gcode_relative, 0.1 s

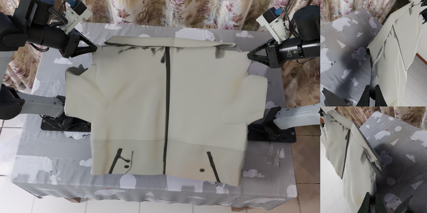R 70 -225 421, 23 74 -63, 71 -57 -41, 9. L 73 231 417, 20 -77 -61, -75 -52 41, 10. Camera -449 10 1144, 43 2 -90, 5 -100 0

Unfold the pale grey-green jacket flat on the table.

T1 G91 G1 X-8.2 Y-0.4 Z8.9 A2.1 B1.3 C0.6 S0.0
T2 G91 G1 X-7.8 Y0.0 Z9.4 A-2.0 B1.5 C-0.5 S0.0
